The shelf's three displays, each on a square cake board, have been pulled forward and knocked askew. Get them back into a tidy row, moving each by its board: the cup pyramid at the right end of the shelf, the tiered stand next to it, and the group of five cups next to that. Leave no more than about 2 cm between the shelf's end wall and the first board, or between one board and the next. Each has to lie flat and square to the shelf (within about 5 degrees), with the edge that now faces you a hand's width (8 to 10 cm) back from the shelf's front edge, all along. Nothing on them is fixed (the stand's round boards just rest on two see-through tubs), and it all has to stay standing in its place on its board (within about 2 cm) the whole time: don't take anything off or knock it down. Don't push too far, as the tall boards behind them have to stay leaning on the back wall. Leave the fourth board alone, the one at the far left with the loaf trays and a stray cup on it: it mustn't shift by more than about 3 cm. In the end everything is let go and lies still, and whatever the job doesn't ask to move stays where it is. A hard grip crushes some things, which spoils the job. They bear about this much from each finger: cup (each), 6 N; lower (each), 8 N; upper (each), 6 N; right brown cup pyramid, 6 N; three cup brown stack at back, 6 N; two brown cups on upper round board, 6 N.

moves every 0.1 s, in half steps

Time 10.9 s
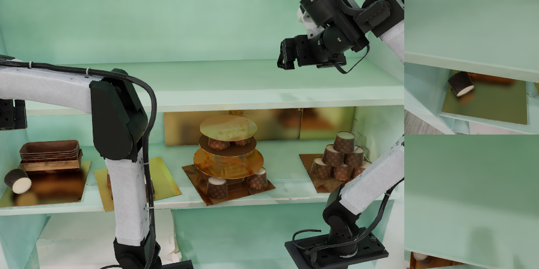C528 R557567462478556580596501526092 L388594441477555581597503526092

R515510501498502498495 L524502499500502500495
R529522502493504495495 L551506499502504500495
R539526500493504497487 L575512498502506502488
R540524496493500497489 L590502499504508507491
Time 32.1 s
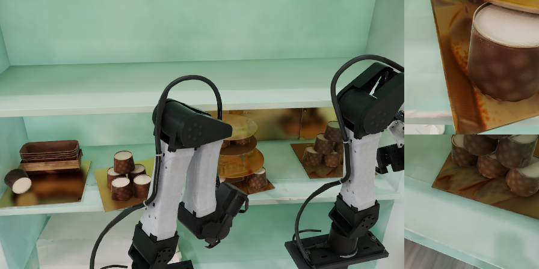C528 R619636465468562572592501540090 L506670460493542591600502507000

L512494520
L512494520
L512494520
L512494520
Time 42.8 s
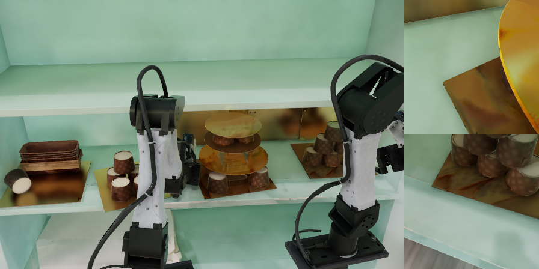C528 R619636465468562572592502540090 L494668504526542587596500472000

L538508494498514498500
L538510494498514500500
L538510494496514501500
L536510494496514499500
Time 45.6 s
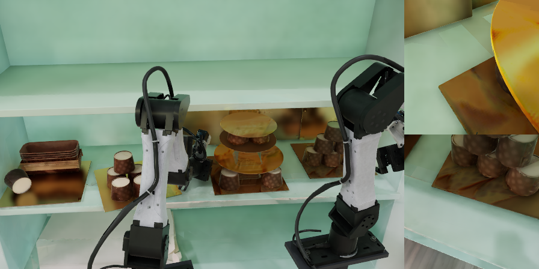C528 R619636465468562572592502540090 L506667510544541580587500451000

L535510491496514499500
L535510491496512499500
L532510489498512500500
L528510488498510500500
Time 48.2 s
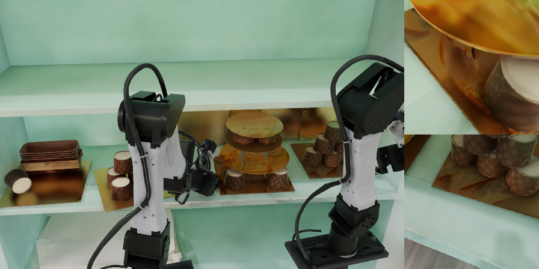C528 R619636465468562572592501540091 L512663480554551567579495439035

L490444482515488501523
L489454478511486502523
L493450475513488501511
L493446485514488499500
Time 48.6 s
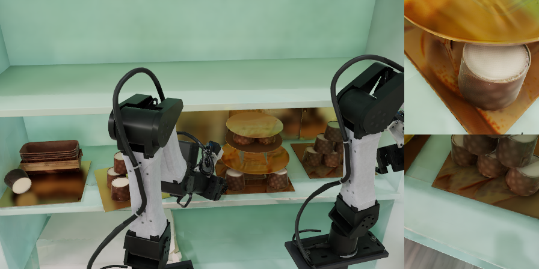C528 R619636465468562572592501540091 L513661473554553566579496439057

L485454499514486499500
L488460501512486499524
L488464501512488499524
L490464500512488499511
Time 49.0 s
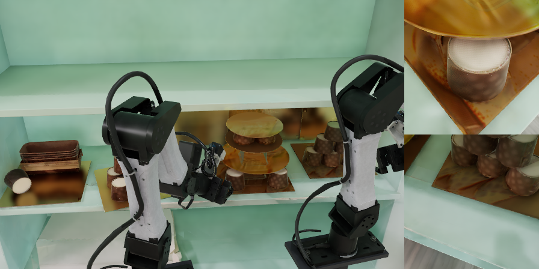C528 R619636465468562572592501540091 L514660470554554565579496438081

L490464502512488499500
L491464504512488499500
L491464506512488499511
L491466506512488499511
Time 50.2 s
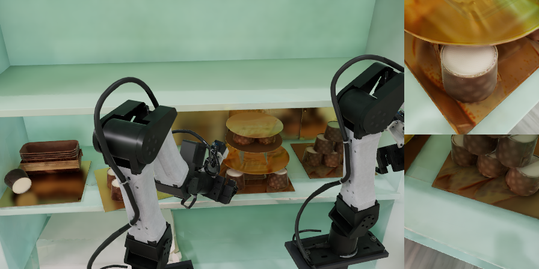C528 R619636465468562572592501540091 L515657468551552568580499440091

L493492506
L497498503
hold
hold
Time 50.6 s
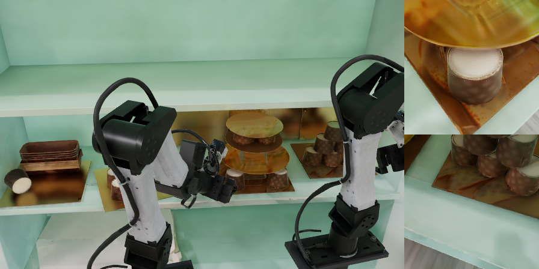C528 R619636465468562572592501540091 L515656468550551570581499442091

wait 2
L506514509
L514530517
L519552521494500501500
L519560521491500504500
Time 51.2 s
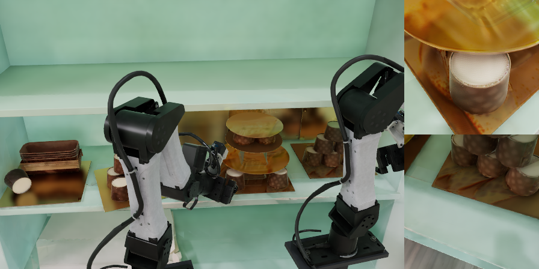C528 R619636465468562572592501540091 L516660471550550571582500443091

L519544523495500503500
L521522522
L521512524
L521512524
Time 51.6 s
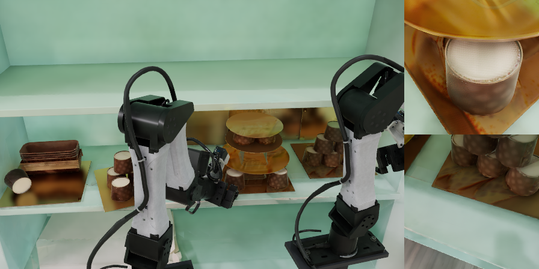C528 R619636465468562572592501540091 L517664473549551571582500443091

L521514522
L518514517
L515510513
L515510511
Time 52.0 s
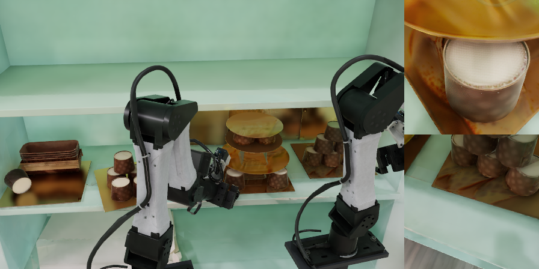C528 R619636465468562572592501540091 L518666475549551571582500443091

L514510509
L514514509
L514514509
L514516507
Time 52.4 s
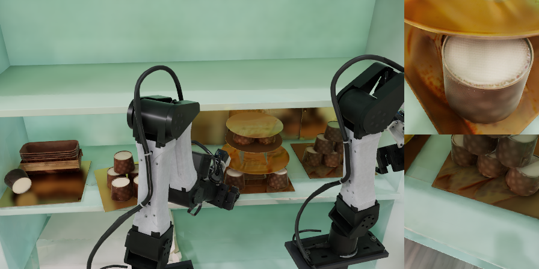C528 R619636465468562572592501540091 L518667475549551571582500443091

L514514507
L514510507
L511510506
L511508506
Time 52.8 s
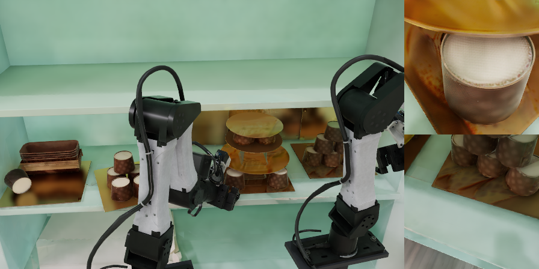C528 R619636465468562572592501540091 L518668475549550571582500443092

L511508506
L511508506
L511508506
L509508504
L506508501
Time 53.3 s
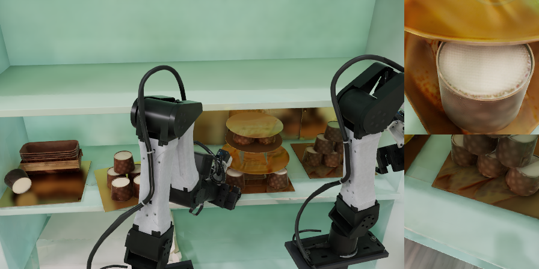C528 R619636465468562572592501540091 L519668476550550571582500443092

L503508497
L501508496
L499508496
L499508496
L499508496
L499508496
L500508498
L502508500
L502508502
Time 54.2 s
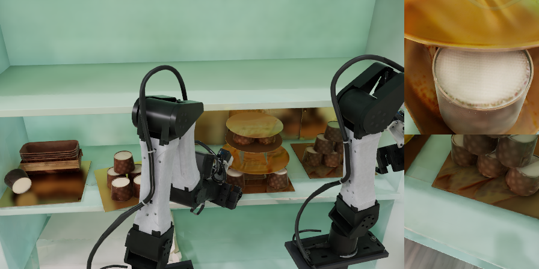C528 R619636465468562572592501540091 L520668477550550571582500442092

L503508503
L503508505
L503508505
L503508505
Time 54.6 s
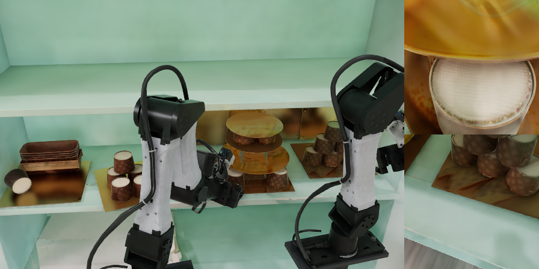C528 R619636465468562572592501540091 L521668478550550571582500442092

L503508505
L503508505
L503508505
L503508505
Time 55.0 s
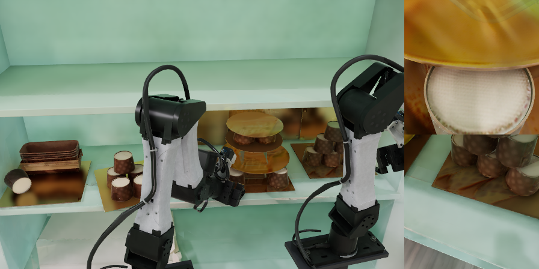C528 R619636465468562572592501540091 L522668480551550571581500442092

L502508508
L502508508496500501500
L502508508
L502508508
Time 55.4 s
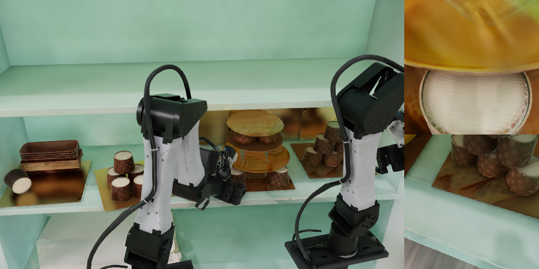C528 R619636465468562572592501540091 L524668481551550570581500442092

L502510508
L502508508
L503510505
L503510505496502501500
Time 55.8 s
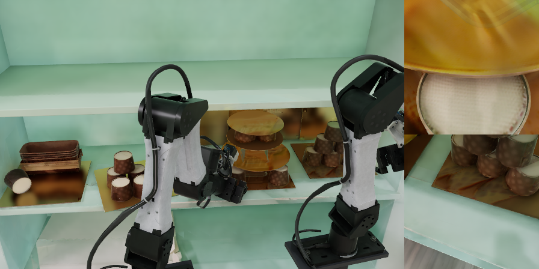C528 R619636465468562572592501540091 L525668483551550570581500441092

L503510505
L503510505
L503510505
L503510505
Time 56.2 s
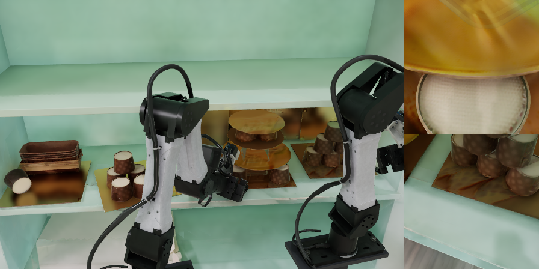C528 R619636465468562572592501540091 L525668485551550570581500441092

L503510505
L503510505
L503510505
L505510505
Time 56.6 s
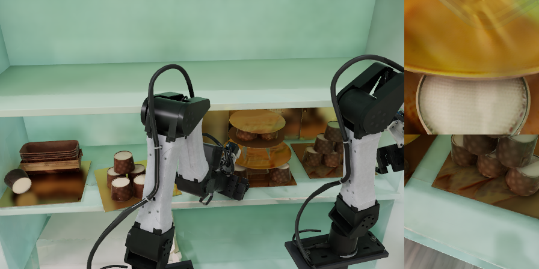C528 R619636465468562572592501540091 L526668487551550570581500441092

L505510505497502503500
L505510505
L505510505
L505510505
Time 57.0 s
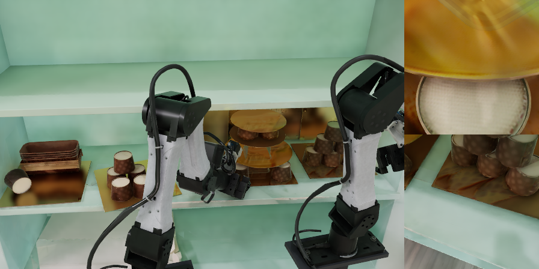C528 R619636465468562572592501540091 L528668488551550570581500441092

L505510505
L505510503496502501500
L505510503
L505510505
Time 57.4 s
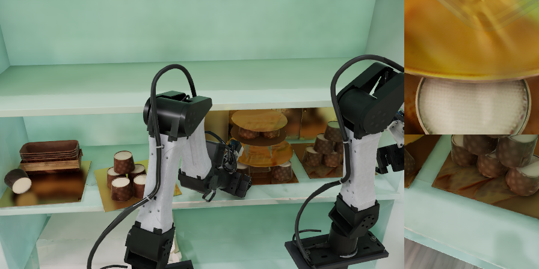C528 R619636465468562572592501540091 L529668490551550570581500441092

L505510505498504500500
L505510505
L505510505
L505510505
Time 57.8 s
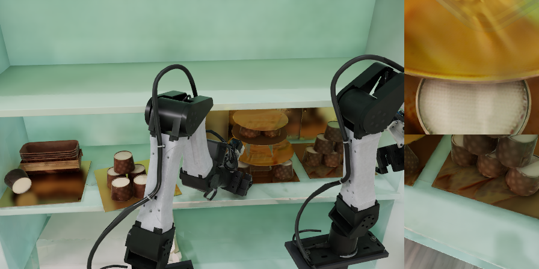C528 R619636465468562572592501540091 L530668491552549570580500441092

L505510505
L505510505
L507510505
L507510505
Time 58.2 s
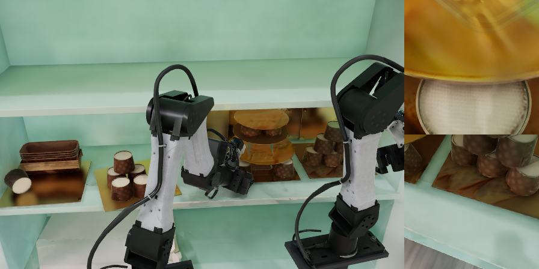C528 R619636465468562572592501540091 L531668493552549570580500440092

L507512505
L507510505
L507510505
L507510503
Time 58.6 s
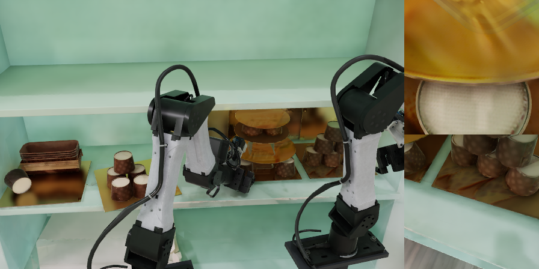C528 R619636465468562572592501540091 L532668495552549569580500440092

L505512505
L507512505
L505510503
L504512501
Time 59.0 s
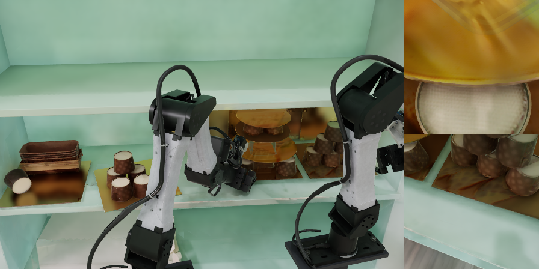C528 R619636465468562572592501540091 L533668496552549569580500440092

L502512500
L500512498
L499512496
L499512496
L499510496
L499510496
L499512496
L499510496
L501510496
L503510495
L507512492
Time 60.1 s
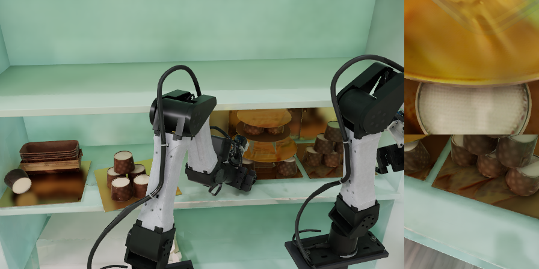C528 R619636465468562572592501540091 L533668497552549569580500440092

L509510492
L510510492
L510510492
L508510490
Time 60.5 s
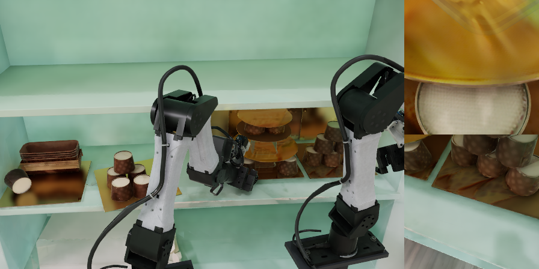C528 R619636465468562572592501540091 L534668497552549570580500440092

L506510491
L506512491
L506512491
L506512491
L504510491
L504510491
L504510491
L504510491
L498510490
L494510489
L488508484
L484508481
L481504479
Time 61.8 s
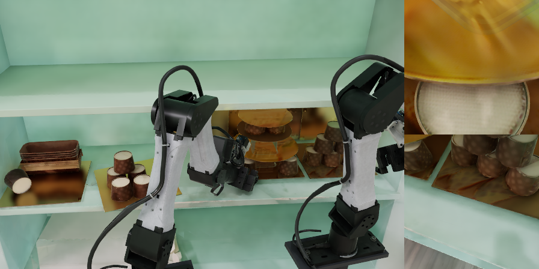C528 R619636465468562572592501540091 L534668496552549570580500440092

L479500480
L476490474497504503500
L473478471
L463474463498496500500
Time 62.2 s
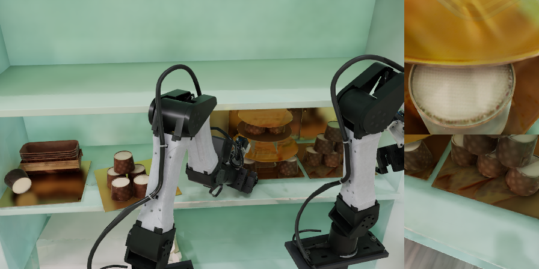C528 R619636465468562572592501540091 L533668493552552568579500439092

L453474461500486498500
L432476459502478498490
L416474463502474498490
L409474468503472497495
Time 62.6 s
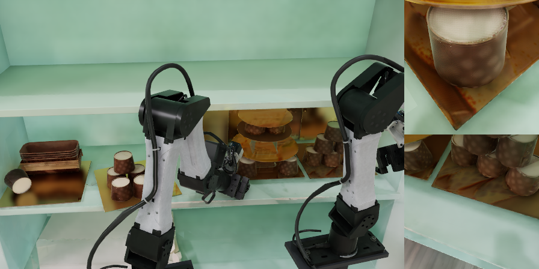C528 R619636465468562572592501540091 L526668484548554569582499443082

L402474474505472497489
L399474477505472497490
L401474476505472497495
L403472476507474496490
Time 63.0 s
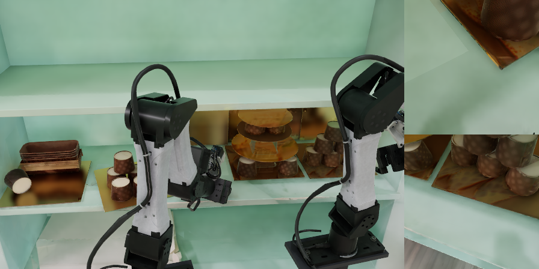C528 R619636465468562572592501540091 L512668478540555573588499452070

L402472474507474496490
L407472475508476498495
L408472472508478498489
L410470472510478498489
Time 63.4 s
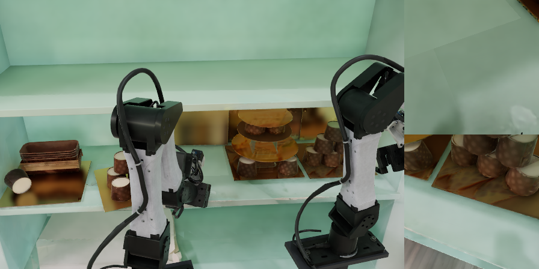C528 R619636465468562572592501540091 L497668473530557577593498464055

L415470473510480498495
L418470472512484498490
L418470472512484499490
L424470471512488499495
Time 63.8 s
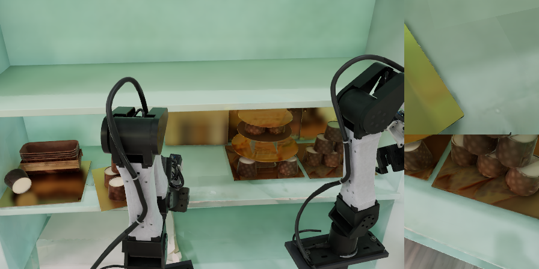C528 R619636465468562572592501540091 L483668466521558579597497476043

L426468471515488501489
L424468471515490501489
L429470472515490503495
L429468474515492503490
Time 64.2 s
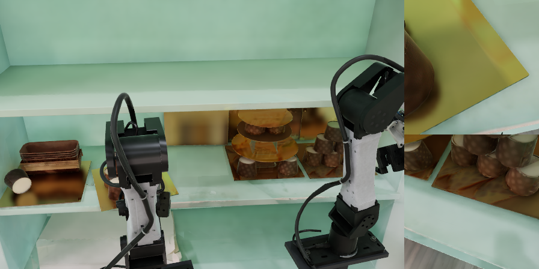C528 R619636465468562572592501540091 L469668460512559580599496488029

L431470472515492505490
L431468476516494507495
L433468475516496507489
L429468474516496509490
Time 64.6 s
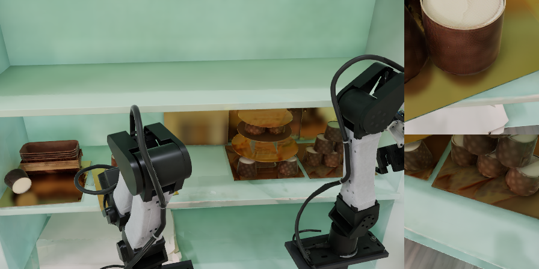C528 R619636465468562572592501540091 L457668453505561579600493499015

L428462480519496510495
L430460488521498514494
L434460496520500516494
L440466498518502517500
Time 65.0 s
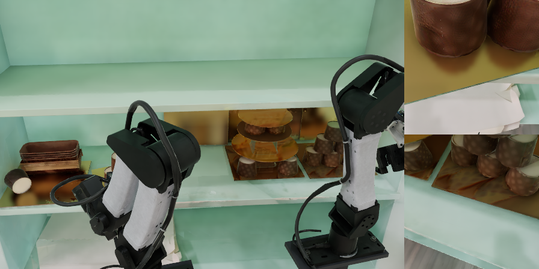C528 R619636465468562572592501540091 L447669448500559580599492506002

L449466501516502517500
L454466504515502515500
L461464508515502515500
L468474511514502516496
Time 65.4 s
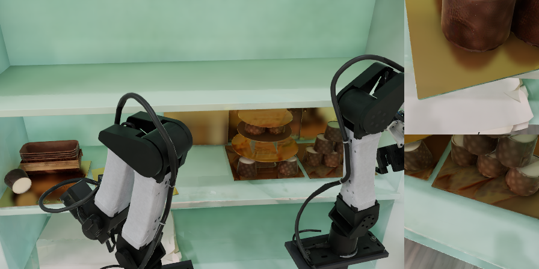C528 R619636465468562572592501540091 L443669446498558581599493507001

L472480512514502516500
L473484510511502514500
L477488507510500510500
L477486509511500512500
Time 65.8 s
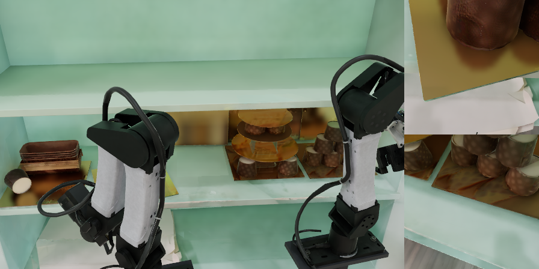C528 R619636465468562572592501540091 L441671447498558582600494507000

L477488509511500512500
L483486506510500510500
L486482503510500510500
L486478503510500510500
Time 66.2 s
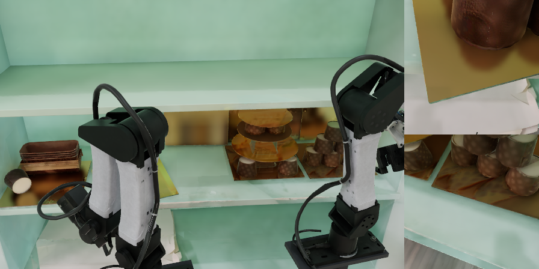C528 R619636465468562572592501540091 L440672447497557582600495507000

L488478502510500510500
L488478502508500510500
L488478502508500509500
L493482504508502509500
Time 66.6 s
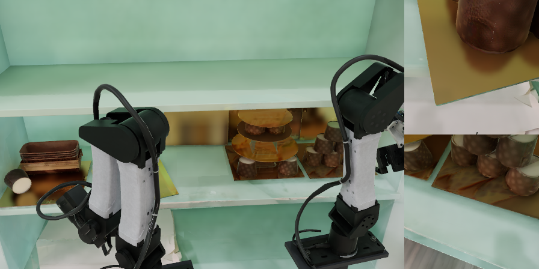C528 R619636465468562572592501540091 L439671447496556583600497507000

L495486503506502507500
L498492502
L498494500
hold
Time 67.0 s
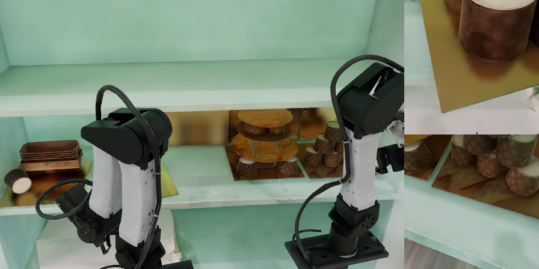C528 R619636465468562572592501540091 L438669448495553584600499506000

hold
hold
hold
L494504501
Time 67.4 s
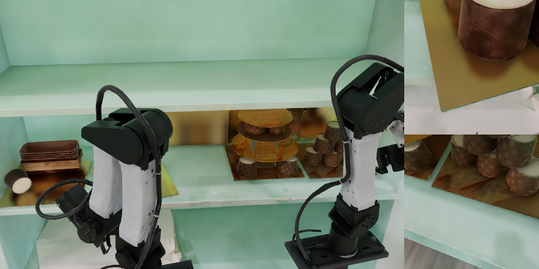C528 R619636465468562572592501540091 L438669448495554584600499506000

L488504502
L489506504
L484502510
L479498517
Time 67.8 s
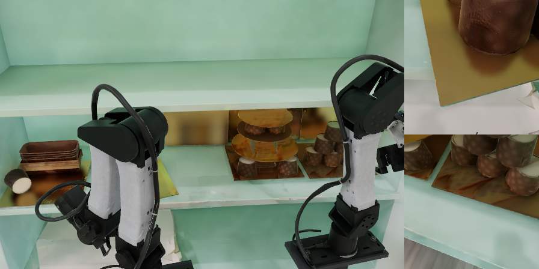C528 R619636465468562572592501540091 L438671447496555584600498507000

L479494517
L480492521
L482494522
L481496525
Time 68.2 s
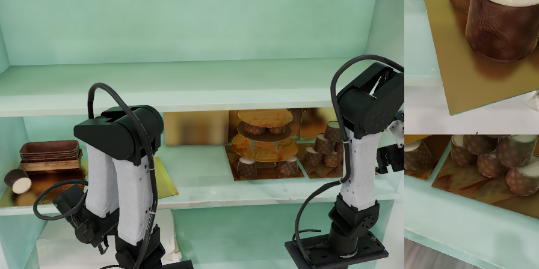C528 R619636465468562572592501540091 L437670449495554584600499506000

L481498527
L484498522
L482498522
L480498523
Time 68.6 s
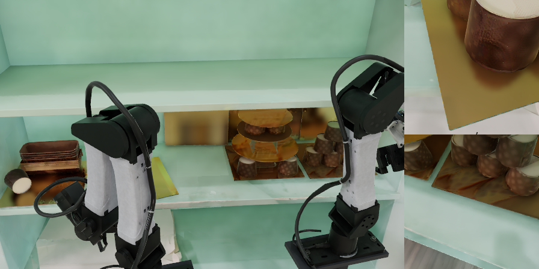C528 R619636465468562572592501540091 L436670451496553585600498505000

L480500521
L480500521
L480500523
L480500521
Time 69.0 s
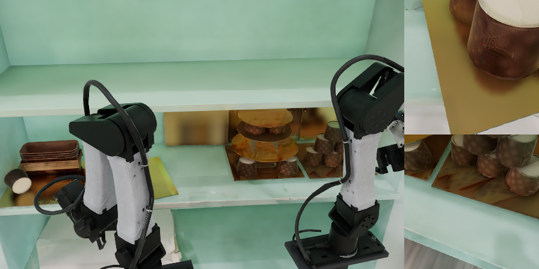C528 R619636465468562572592501540091 L436670453496553584600498505000

L480500523
L481500525
L480498523
L482498520
